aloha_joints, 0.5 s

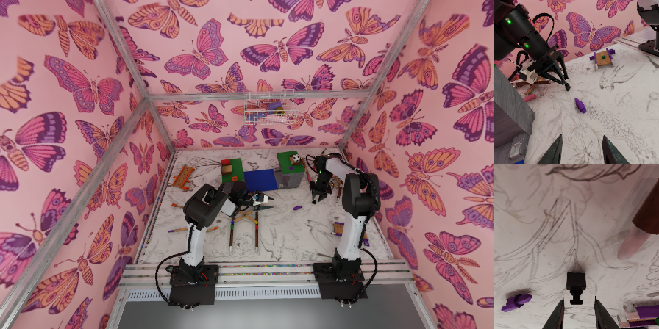R joints 1 119 89 -75 -4 15, 328 -288 42, -27 6 -96, -26 -97 1, 28. L joints -32 120 47 58 63 34, 285 -46 92, -9 -99 -12, -94 12 -33, 36. Camera -121 73 886, 64 0 -77, -2 -100 -1
[-0.553, 2.088, 0.812, 1.005, 1.093, 0.585, 0.39, 0.016, 2.079, 1.559, -1.313, -0.063, 0.269, 0.30]

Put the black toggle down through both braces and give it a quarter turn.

[-0.553, 2.088, 0.812, 0.998, 1.093, 0.585, 0.40, 0.019, 2.072, 1.502, -1.250, -0.070, 0.292, 0.31]
